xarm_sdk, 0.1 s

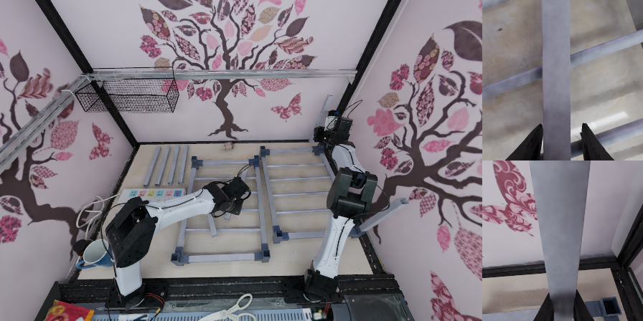R 634 -451 193, 91 8 -41, 0 -98 -19, 20. L 310 -28 56, 39 -14 -91, -34 -94 0, 41. Camera -57 -61 798, 64 -1 -77, -2 -100 -1
right.set_servo_cartesian([634.4, -450.9, 193.0, -154.9, -63.1, -22.5])
right.set_gripper_position(179)
left.set_servo_cartesian([309.8, -28.2, 56.1, 179.8, -24.5, -20.0])
left.set_gripper_position(373)

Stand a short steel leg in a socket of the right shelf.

right.set_servo_cartesian([639.6, -491.5, 195.6, -149.5, -68.3, -26.4])
right.set_gripper_position(0)
left.set_servo_cartesian([310.9, -26.7, 80.9, 179.2, -25.7, -19.6])
left.set_gripper_position(384)
